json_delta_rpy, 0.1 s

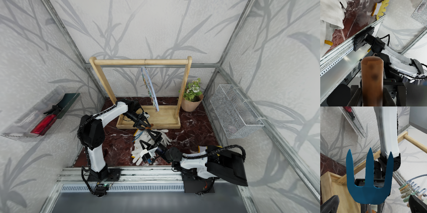R 165 26 260, 57 79 24, 33 -49 81, 92. L 249 18 213, -48 -80 -34, 29 -52 81, 23. Camera -48 -58 798, 63 -1 -77, -1 -100 0

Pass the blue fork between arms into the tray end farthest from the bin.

{"left": {"position": {"x": 0.0, "y": 0.2, "z": 0.6}, "grip": 0.00}}
